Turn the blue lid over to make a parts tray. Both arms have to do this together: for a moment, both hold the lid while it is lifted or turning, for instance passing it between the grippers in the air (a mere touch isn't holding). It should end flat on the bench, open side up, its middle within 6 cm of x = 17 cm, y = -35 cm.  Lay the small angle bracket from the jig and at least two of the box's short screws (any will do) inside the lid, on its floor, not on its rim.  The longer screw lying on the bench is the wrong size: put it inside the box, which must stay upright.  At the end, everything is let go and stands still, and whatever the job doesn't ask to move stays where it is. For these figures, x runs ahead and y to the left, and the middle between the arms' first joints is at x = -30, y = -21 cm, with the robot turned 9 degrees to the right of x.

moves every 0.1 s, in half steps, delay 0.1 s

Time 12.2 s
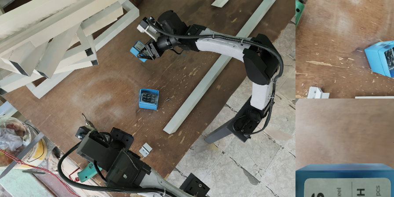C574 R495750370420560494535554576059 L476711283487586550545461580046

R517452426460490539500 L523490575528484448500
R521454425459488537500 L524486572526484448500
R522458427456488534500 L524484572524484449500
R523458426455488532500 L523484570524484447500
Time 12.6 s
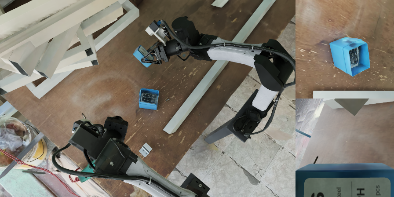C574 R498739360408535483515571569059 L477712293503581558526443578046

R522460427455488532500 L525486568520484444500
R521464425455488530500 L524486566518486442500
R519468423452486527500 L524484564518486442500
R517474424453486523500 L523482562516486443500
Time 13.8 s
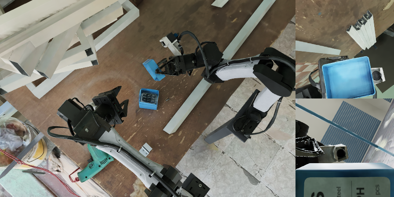C574 R506720339407484468472588538059 L482712318544553573457441569046

R486526502494504495500 L526484551502494445500
R486528502496504495500 L527486548504496459500
R486528502496502495500 L527490540504498472500
R485528500496502495500 L530498529501500475500
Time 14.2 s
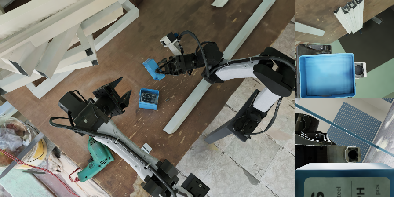C574 R507719339406483469472588537059 L484712326551543575444450566046

R485528500496502495500 L527498521500500479500
R486528502496502495500 L526494517502500485500
R485528500496502495500 L524488511502502487500
R485528500496502495500 L528484508502502491500
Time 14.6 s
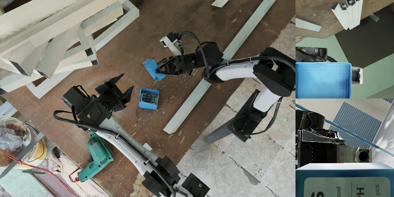C574 R507719339406483469472588537059 L486715330553540575440455566046

R485528500496502495500 L528480510505502494500
R485528500496502495500 L528482510505502494500
R485528500496502495500 L528478502505502494500
R490522501497502497500 L524472497505502496500
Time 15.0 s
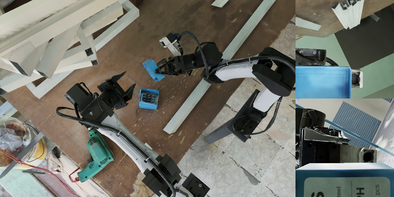C574 R506721339406484469473589537059 L487717332554540574439457567046

R494510502 L520470496506502498500
R497504503 L520470496506502498500
R498504501 L520470496506502500500
R498504501 L520470496506504500500
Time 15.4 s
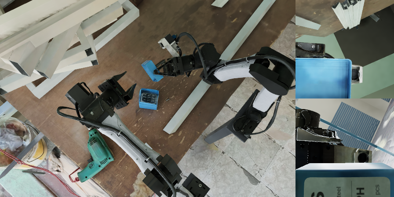C574 R505722339406485469474590536059 L487717332554540574438458567046

L520470496506504500500
R498504501 L518470497508504500500
R498504501 L518470497509504502500
R498504501 L518470497509504502500
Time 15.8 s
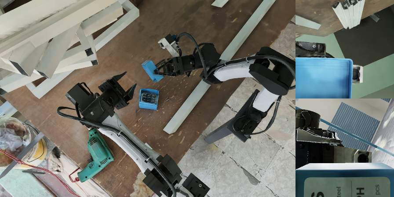C574 R505722339406485470474590536059 L487717332554540574438459567046

L518470497509504502500
L518470497509504502500
L518470497509504502500
L518470497509504502500
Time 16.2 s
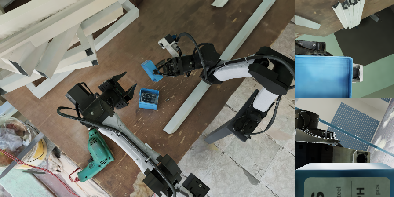C574 R505723339406485470474590536059 L488717332554540574438459567046

L516472497506504500500
L512480498506502500500
L506490500
L502494501
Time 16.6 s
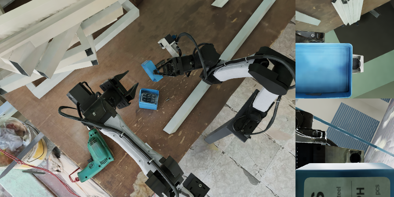C574 R505723339406485470474590536059 L489714332554538575439456566046

L504498499
hold
hold
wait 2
L508504514
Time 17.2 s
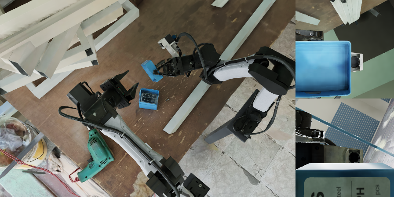C574 R505723339406485470474590536059 L489714332554538575439456566046

L517508528
L531518547
L541526559492498494500
L530526545489496493500
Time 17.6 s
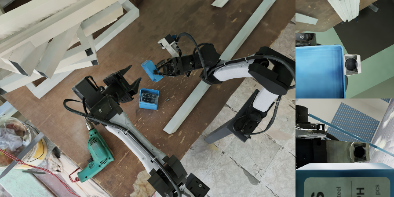C574 R505723339406485470474590536059 L493714338555535576442451565046

L527532540485492492500
L521534542488490495500
L517530535489490497500
L513526523486492496500
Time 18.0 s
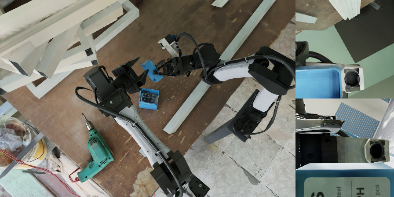C574 R505723339406485470474590536059 L499718346556534575442452566046

L499516511489492497495
L492510507494492500495
L491510505494494502490
L493510504494496502490
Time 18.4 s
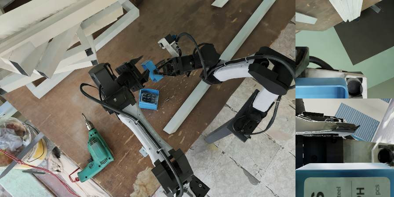C574 R505723339406485470474590536059 L501719348556535575440455566040

L492510502495496504490
L493508504497496503490
L491508505497496503490
L491508505497496503490
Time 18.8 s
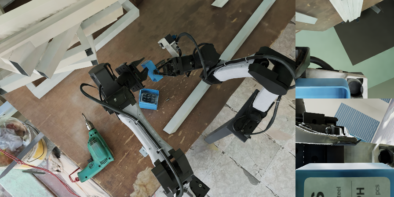C574 R505723339406485470474590536059 L501719348556536575440456566025

L493508504497496503490
L493508504497496503491
L493508504497496503493
L491510505497496503494
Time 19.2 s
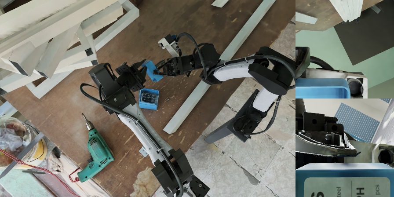C574 R505723339406485470474590536059 L501719348556536575440456566010

L490510503497496503495
L493508504497496503500
L492508502
L492508502
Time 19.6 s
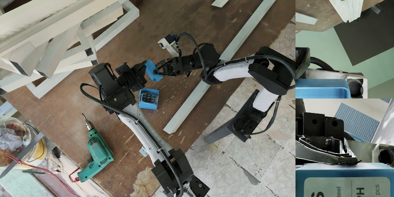C574 R505723339406485470474590536059 L501719348556536575440456566002

L492508502
L492508502
L492508502
L492508502
L492508502
R500500500499500498529 L494506502
R500500500499500498529 L494506502
R500498500500500500516 L496502501
R501494498
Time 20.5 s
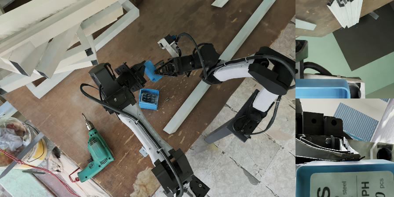C574 R505723340406486470475590535087 L500721348553539575439456566002

R501494498 L502496501
R502494499 L504496501
R518498505 L500494494
R535500510 L497490489
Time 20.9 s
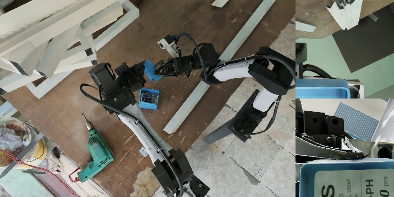C574 R505724339406486470475590535087 L499721348552539576439456565002

R545506530504506499495 L492494486502508506500
R549504552507512496495 L488494487505512515500
R525500568513520494490 L484498503509518531500
R499506578517526488490 L482514518511522536500
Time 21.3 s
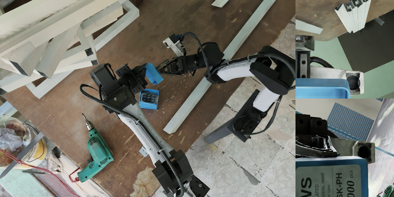C574 R510728343404490472480591536081 L501720345554544572442457569002

R485500567519524492490 L482526522510520533500
R475482575529528493490 L483542526507522536500
R468486587534532488490 L489546526503524539500
R477480576532528495490 L494538527506520534500
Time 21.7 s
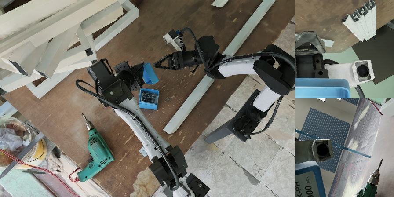C574 R508735351402505481497592539065 L498722347551552569455448573002

R483474581538526495490 L496540528505522536500
R484492584537528483490 L496544528503524539500
R487500590539528476490 L493550533501528546500
R490494591544526474490 L493558533500530548500
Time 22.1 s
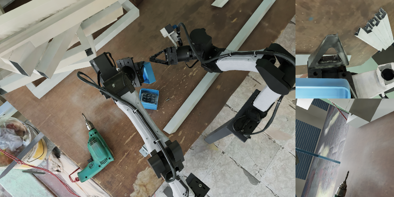C574 R505739360402520492514586549050 L498726350547561564474441576002

R500496588546522471490 L493558533501530550500
R505498584545518470490 L491560532501530552500
R513500578544514466490 L491558532501528552500
R518500572543510464490 L490560530499528551500
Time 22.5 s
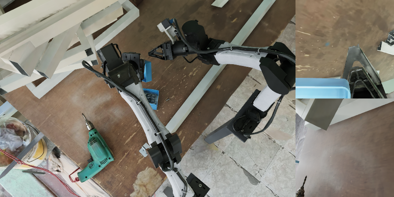C574 R505744368409541503535573559034 L498732355538572558500437578002

R525496568541506464490 L490562530496528549500
R530496564541504464490 L490562530496528549500
R536494558539500463490 L490564530494528550500
R542492554538496461490 L490562530495528552500
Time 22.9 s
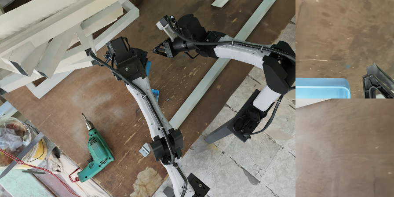C574 R510749373422561510551553568019 L498738358526581553525441577002

R544488549536492460492 L489560533497530553500
R547484546534490460500 L488562529495530552500
R553482543532488461500 L490572522490528549500
R556480539530486462500 L488576522488528550500
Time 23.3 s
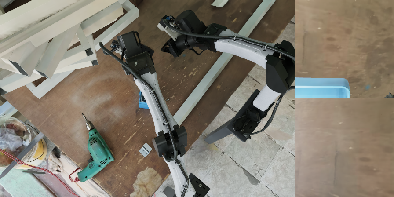C574 R518751375439578513557531576009 L498741364510584553550450571002

R559476534528484460500 L489580520488526550500
R559474530526482461500 L490578522488528552500
R561472528522480462500 L492574515486526550500
R558472526519480467500 L491552513489524547500
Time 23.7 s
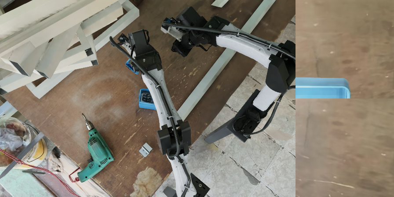C574 R529750375459590513553512584009 L498751369495586550569466564002

R544472528518484476500 L492538509491520538500
R535474525515486481500 L491530505491518532500
R532474522512488484500 L492524507494516527500
R529476520510492486500 L494522506494514523500
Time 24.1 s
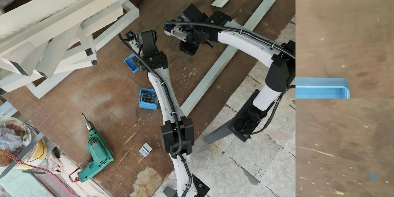C574 R536749374472595513545501590009 L497756371483585549579482558002

R525476522509494489500 L497522503495512518500
R521478521510496491500 L499520504495510516500
R517478522508498493500 L499514502496510514500
R517480520506498494500 L499510504497510511500
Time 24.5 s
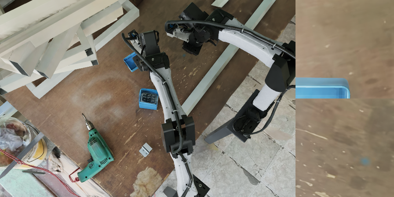C574 R540748374479597513539496592009 L497758372478584549583490555002

R516478518506498494500 L501514502497510511500
R518480518506498494500 L501512502497508511500
R512480519507500496500 L502508501497508509500
R508482520506502500500 L502498501498506507500
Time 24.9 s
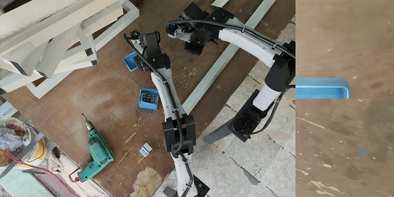C574 R542747374483598513536494593009 L496760372475584549585494553002

R504482520507504502500 L501498502499506504500
R504484520505504503500
R503484518505504503500
R501484518505504503500
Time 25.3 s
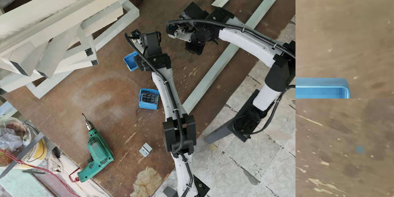C574 R543747374484598513535493593009 L496760372474583549585496552002

R501484518505504503500
R501484518505506503500
R501484518505506503500
R501484518505506503500
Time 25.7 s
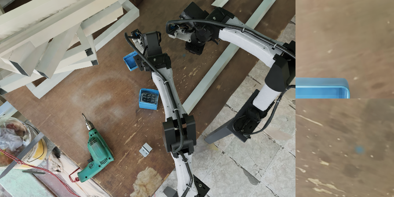C574 R543747374484598513535493594009 L496760373474583549586497551002

R501484518503506503500
R501484518503506503500
R502488514
R503490510
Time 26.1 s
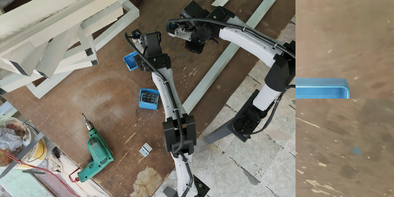C574 R543746375483598514535493593009 L496760373474583549586497551002

R503492510
R503490510
R503490511
R503490510
R501490510
R501490510
R501490510
R503492510
R503492510
R503492510
R502492508
R502492508
R502494508
R502494508
R502494508 L500510500498498499500
R502494508 L502520499
R502494508 L501548498491500497500
R502494506 L502578493484500496500
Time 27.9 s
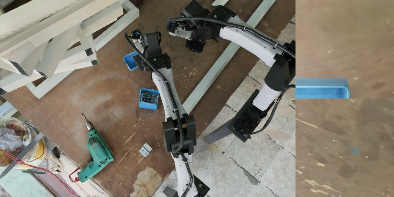C574 R543745376483597514536492593009 L496761373474583549586497551002

R501498502 L503602491479500494500
L502630487475500493500
L504636484473500494500
L504626484475500493500
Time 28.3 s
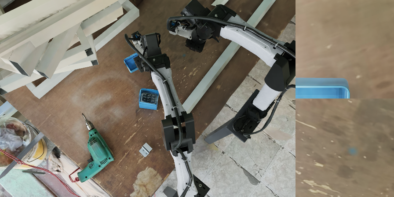C574 R543745376483597515537492593009 L496767372475586545586498551002

L504598486480500496500
L502578487484500496500
L503562489487500498525
L503558491489500497525
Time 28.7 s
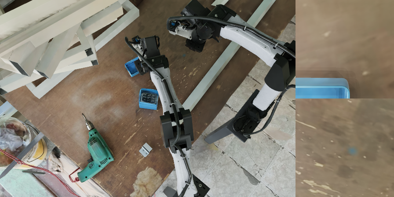C574 R543745376483597515537492593009 L497775371476588541586500551007

L503558491489500497514
L503558491489500497500
L503558491489500497500
L503558491489500497500
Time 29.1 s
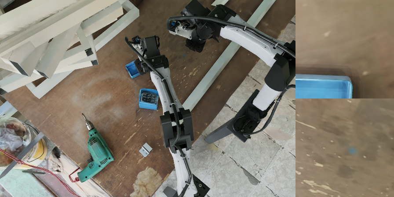C574 R543745376483597515537492593009 L497775371476588541586500551025

L502538493491500498500
L501506498498500499500
L500446506509500502500
L497400511518500503500
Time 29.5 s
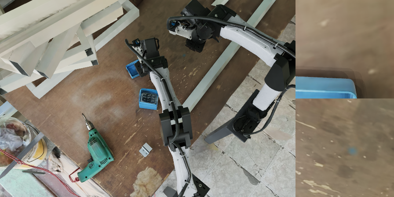C574 R543745376483597515537492593009 L497781370477590537586501551025

L498356513527498506500
L498358513527498506500
L495332512531498507500
L495346497528492502533
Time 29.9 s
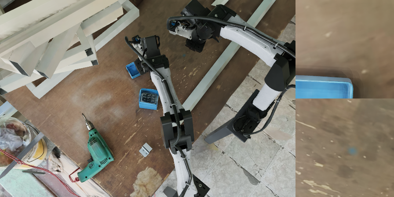C574 R543745376483597515537492593009 L497771371475587543586499551025

L492358481524486497533
L487386456517474488516
L479412437513466481500
L477436425507458475500
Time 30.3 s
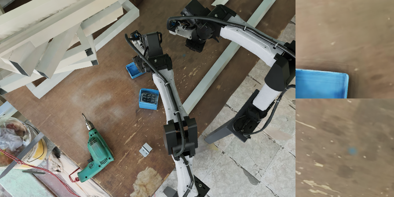C574 R543745376483597515537492593009 L497757369474584548583494556058

L469448418506452471500
L468450416506448473500
L472448414506446473500
L479446417507446475500
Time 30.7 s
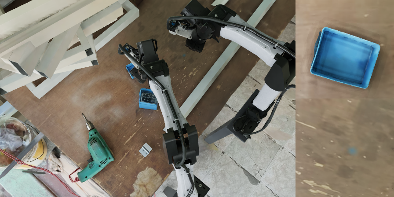C574 R543745376483597515537492593009 L494756355476589539567486573058

L481448416507446475500
L485452415508446477500
L486454414506446477500
L488456414504444478500
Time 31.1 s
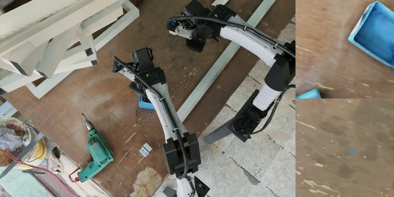C574 R543745376483597515537492593009 L493754342480593530544481588058

L490458413504444480500
L492460412505444482500
L496462411505444482500
L499464413503442482500
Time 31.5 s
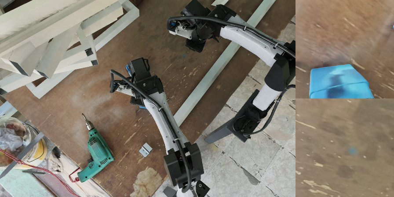C574 R543745376483597515537492593009 L493753328483596521518482597058

L500466412503442482500
L505470413501442483500
L507472412502442485500
L510472415502442487500
